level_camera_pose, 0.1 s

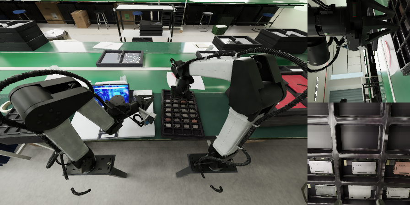R 150 499 415, -3 99 10, 100 4 -5, 33. L -5 426 359, 82 2 58, -8 99 7, 22. Camera 558, 1 79 62, 100 -1 0
R537625354497599510600504495033 L499606340582502558492599507022

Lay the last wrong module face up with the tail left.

R537625353496600508600504494032 L499606340582502558492599507023
